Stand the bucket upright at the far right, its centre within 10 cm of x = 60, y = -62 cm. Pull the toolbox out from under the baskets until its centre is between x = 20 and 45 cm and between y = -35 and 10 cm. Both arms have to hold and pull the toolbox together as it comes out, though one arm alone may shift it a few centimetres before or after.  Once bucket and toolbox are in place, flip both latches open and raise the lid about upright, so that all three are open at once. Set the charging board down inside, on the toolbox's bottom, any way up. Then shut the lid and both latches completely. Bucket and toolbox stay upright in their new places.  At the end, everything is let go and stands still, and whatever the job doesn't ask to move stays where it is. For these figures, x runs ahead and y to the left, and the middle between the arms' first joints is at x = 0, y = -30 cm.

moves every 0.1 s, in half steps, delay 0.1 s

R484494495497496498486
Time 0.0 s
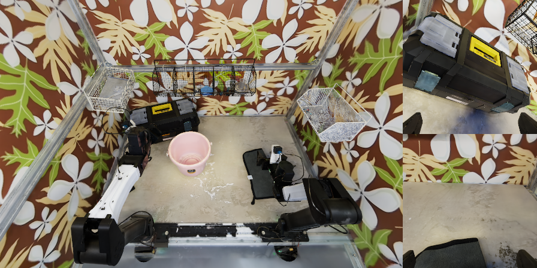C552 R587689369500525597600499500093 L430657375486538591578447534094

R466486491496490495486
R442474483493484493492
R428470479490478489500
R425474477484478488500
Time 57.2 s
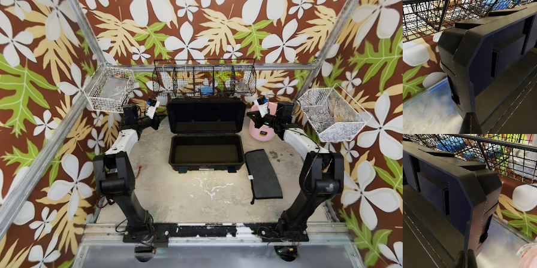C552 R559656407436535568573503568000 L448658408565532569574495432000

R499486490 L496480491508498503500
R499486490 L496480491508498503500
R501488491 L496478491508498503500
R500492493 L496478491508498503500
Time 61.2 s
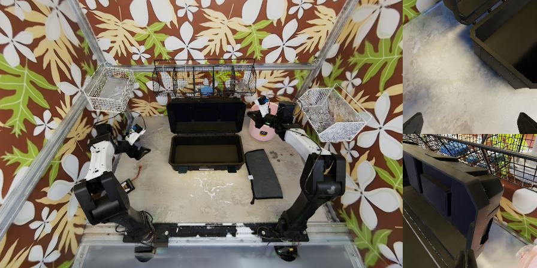C552 R559654406435534568573502569000 L423673369549569553571504430092

L463558423475506513500
L474548435478506510500
L474546435478508510500
L474548432477508511500
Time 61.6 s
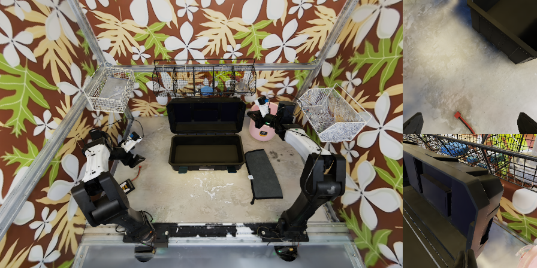C552 R559654406435534568573502569000 L417679361544576548570504429092

L466558422474506512500
L477548434476506509500
L477546434476508509500
L474548432476508509500
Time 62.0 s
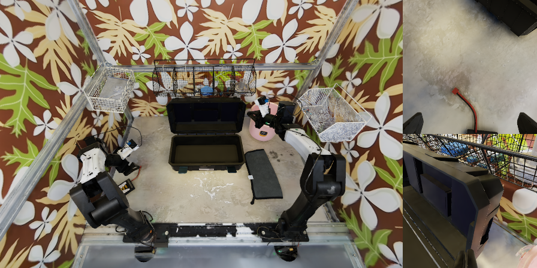C552 R559654406435534568573502569000 L410685353537583541569505428092

L466558422472506511500
L477550434475506506500
L478550437475506506500
L474552435474506508500
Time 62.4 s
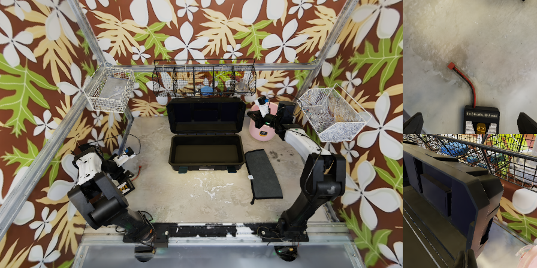C552 R559654406435534568573502569000 L403691345530589535568506427092

L470560430472506506500
L477552441476506504500
L480548452477506502500
L486544461480506502500
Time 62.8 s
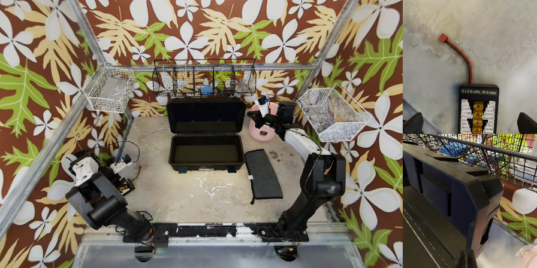C552 R559654406435534568573502569000 L397697338523593528566506425092

L490544463481504500500
L494540464483502497500
L498536468484502495500
L501532472484502495500
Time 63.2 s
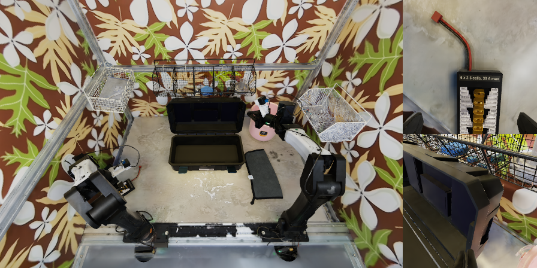C552 R559654406435534568573502569000 L393701334518595524565506424092

L508528476486502492500
L509526477485502491500
L509528475485500491500
L509528475485500491500
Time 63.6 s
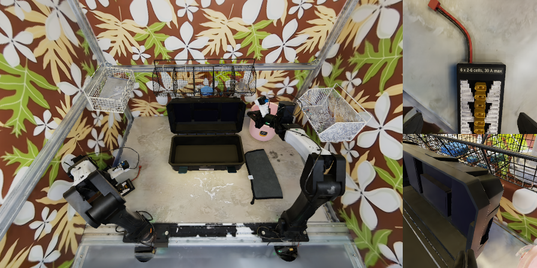C552 R559654406435534568573502569000 L391702333516596522564506424092

L509526475486500492500
L514524478487500490500
L517522480488500488500
L519520484490500486500
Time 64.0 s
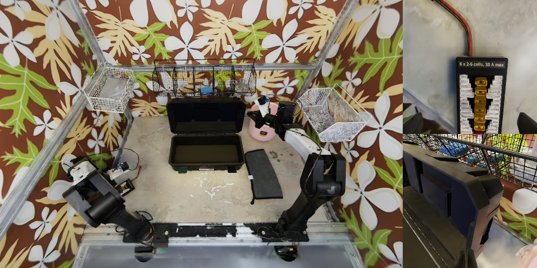C552 R559654406435534568573502569000 L390703332514597520564507424092

L519520484490500486500
L521520485490500486500
L521520485490500486500
L522520483488500485500
L522520483488500485500
L522518483488500485500
L522518483490500486500
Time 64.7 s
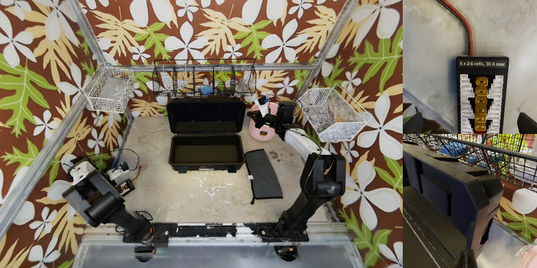C552 R559654406435534568573502569000 L389704332514597520564507423092

L522516483490500486500
L522518483490500486500
L522516483490500486500
L522516483490500486500
L522516483490500486500
L522516483490498486500
L522516483490498486500
L521516485490498486500
L520514487490498486500
L518514485491500488500
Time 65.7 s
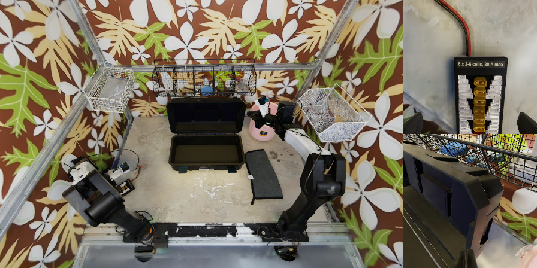C552 R559654406435534568573502569000 L390704332515597520564506423092

L518512485491500488500
L517510487490498489500
L517510487490498489500
L517510487492498490500
L517510487492500490500
L517514487488500493500
L516516486486498496500
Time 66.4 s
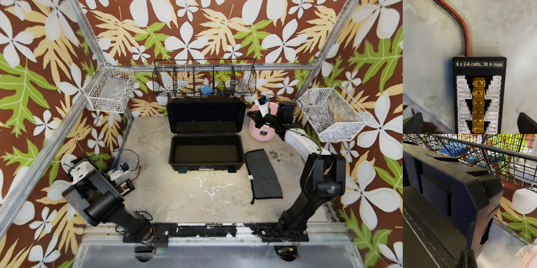C552 R559654406435534568573502569000 L390705331515597519564505423092

L511532486478498505500
L508544486474498512500
L509538489478498510500
L506540490483496504500
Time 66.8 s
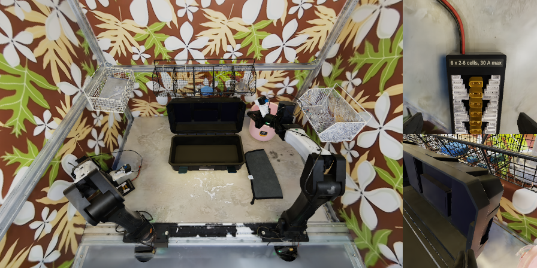C552 R559654406435534568573502569000 L390708330510599512563503422092

L503536492488494500500
L507540493490494496500
L511534493493496496500
L513530494494496494500
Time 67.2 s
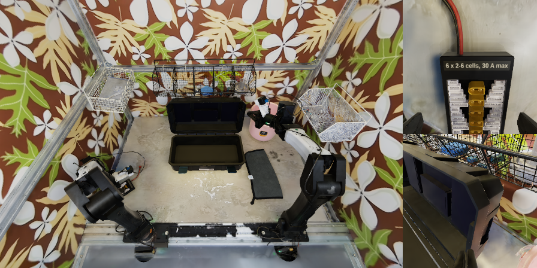C552 R559654406435534568573502569000 L390712330507599509563502422092

L512528496494496494500
L512528496494496494500
L513528494493496493500
L515524495493498493500
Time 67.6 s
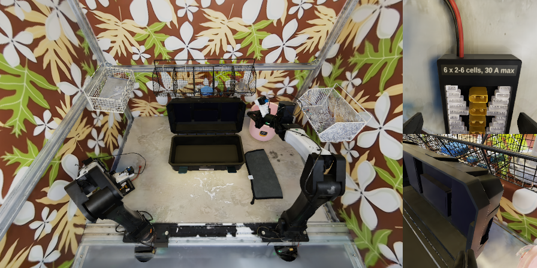C552 R559654406435534568573502569000 L390715330507599510564503423092

L515522495494498494500
L516518493494498494500
L517516492493498493500
L516512493493498493500
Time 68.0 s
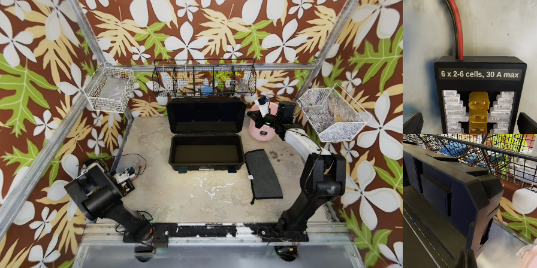C552 R559654406435534568573501569000 L389716330507599510564503423092

L516512493493498493500
L516512493493498493500
L516512493493498493500
L516512493493498493500
L516512493493498493500
L514510492493498493500
L510506492494498494500
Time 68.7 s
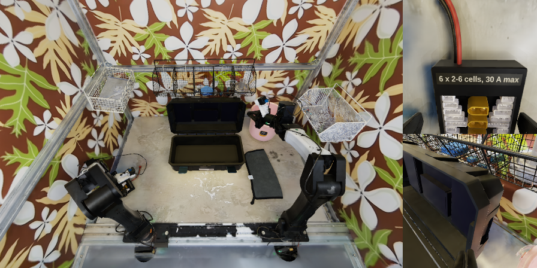C552 R559654406435534568573501569000 L390718331508599509564502423092

L507502493
L506500494
L505500496
L505500496
L502500497
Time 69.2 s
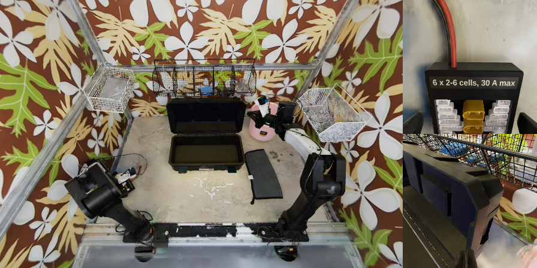C552 R559654406435534568573501569000 L391718330509599507564500424092

L502500497
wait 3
L501500498500500500460
L501498498500500500460
L501500498500500500460
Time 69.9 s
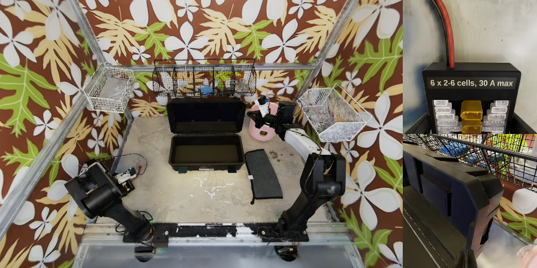C552 R559654406435534568573501569000 L391718330509599507564499424071

L501500498500500500460
L501500498500500500460
L501500498500500500460
hold
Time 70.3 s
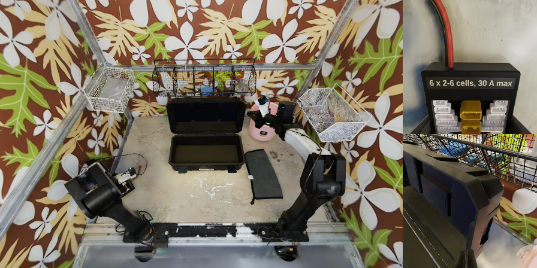C552 R559654406435534568573501569000 L391718330509599507564499424067

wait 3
L504480500
L509462501
L530420509501504498490
L545382523504508498490
L567366548509516496490
L589374557511522490490
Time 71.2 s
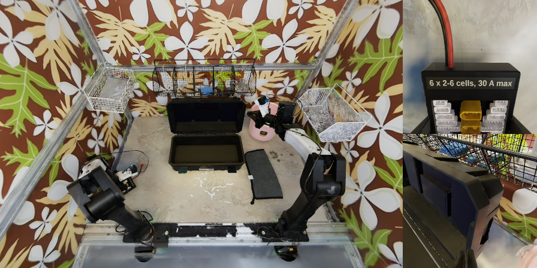C552 R559654406435534568573501569000 L396709331510599505561498421067

L611392557509526482490
L619400555506526478490
L604410548507522481490
L591420542508516484490
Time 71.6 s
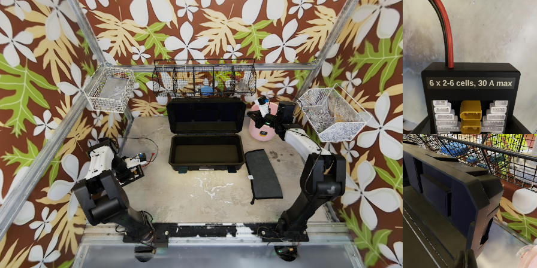C552 R559654406435534568573501569000 L411694342516599506547498412067

L583432537508514484490
L563448527506508487490
L565452531507510488490
L571458534506510490490
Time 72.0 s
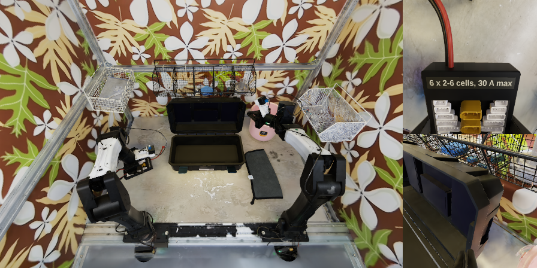C552 R559654406435534568573501569000 L423685347521598507538498408067

L582458542507512488490
L568464538507510488490
L570470536505508489490
L574474536504508490490
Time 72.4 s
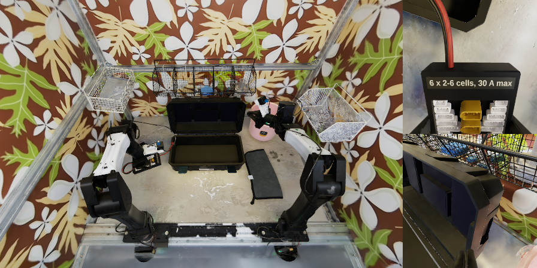C552 R559654406435534568573501569000 L434681351524597506531498405067

L585474541505510491490
L574476536505508491490
L572478535505504491490
L577480536505504491490
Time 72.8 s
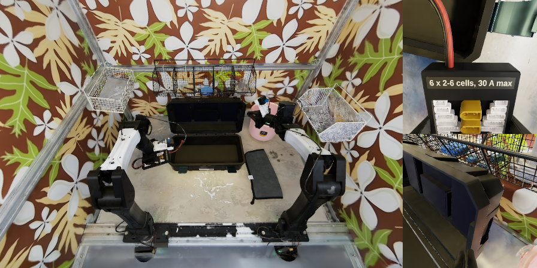C552 R559654406435534568573501569000 L446680355525597503524497403067

L588482540505506491490
L575484535507506493490
L575482539508506491490
L578482541508506491490
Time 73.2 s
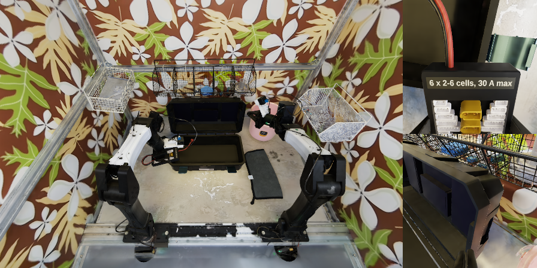C552 R559654406435534568573501569000 L458680358526597501518496402067

L590480549508508491490
L579482539508506491490
L578482537506506490490
L580482538505506491490
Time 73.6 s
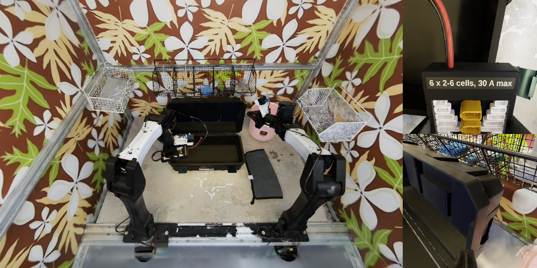C552 R559654406435534568573501569000 L469680362526596500513497401067

L590480544506508490490
L578484534505508491490
L576488528503508492490
L578488530503508492490
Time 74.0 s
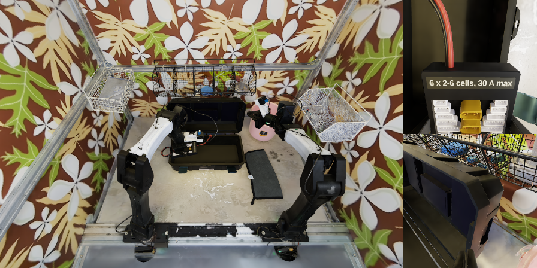C552 R559654406435534568573501569000 L481680367527596500508498400067

L590490537504510493490
L576492528503508492490
L564516526501506498490
L550536529501502503490
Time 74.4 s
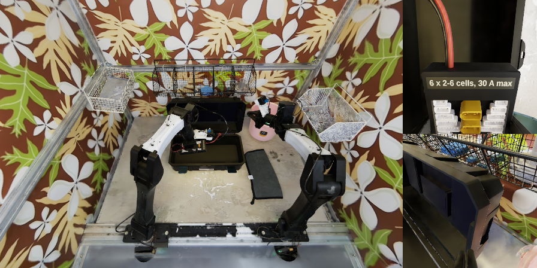C552 R559654406435534568573501569000 L493680371527596499502498400067

L550554538502502508490
L537542535505502508490
L530546535506502509490
L521550534511500509490
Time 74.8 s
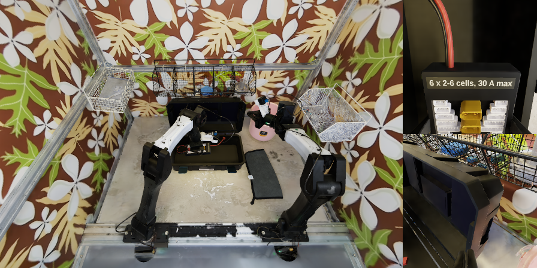C552 R559654406435534568573501569000 L498690374522597494501494400067

L520562543512498512490
L516550538511498509490
L514560530509500508490
L513554525510500506490
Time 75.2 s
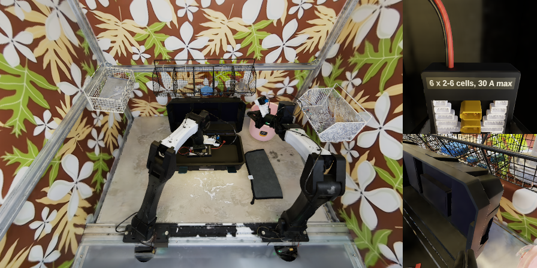C552 R559654406435534568573501569000 L500700376515599495501495400067

L511552523509500505490
L511554521507500504490
L510550518508500503490
L509542515506500501490
